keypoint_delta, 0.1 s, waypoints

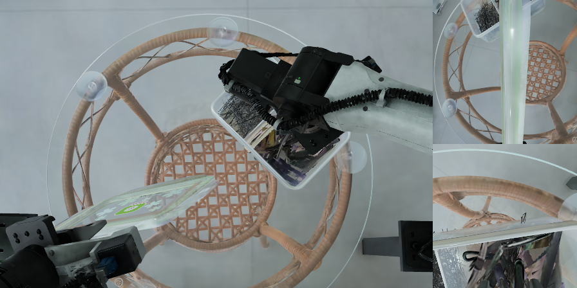R 140 774 196, 21 97 16, 59 1 -81, 29. L -141 604 18, 46 76 46, 32 33 -88, 11. Camera 854, -1 98 20, 100 1 0

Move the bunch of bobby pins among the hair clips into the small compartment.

R501500499500500504505500497 L500500499495496512502502493
